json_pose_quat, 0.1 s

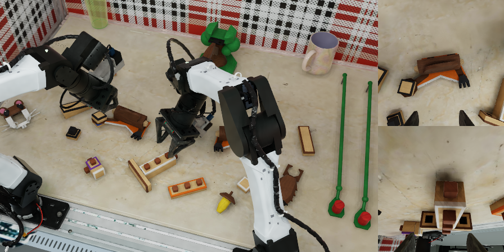R 229 17 66, -35 34 -87, -65 -76 -3, 53. L 267 182 155, 48 -17 -86, -32 -95 1, 44. Camera -397 -216 952, 62 17 -77, 27 -96 0
{"right": {"position": [0.229, 0.017, 0.066], "rotation": [0.102, -0.909, 0.331, 0.232], "gripper": 0.053}, "left": {"position": [0.267, 0.182, 0.155], "rotation": [0.046, 0.953, -0.154, 0.258], "gripper": 0.044}}

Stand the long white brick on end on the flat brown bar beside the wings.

{"right": {"position": [0.225, 0.016, 0.065], "rotation": [0.092, -0.908, 0.330, 0.239]}, "left": {"position": [0.266, 0.179, 0.154], "rotation": [0.049, 0.954, -0.158, 0.249]}}
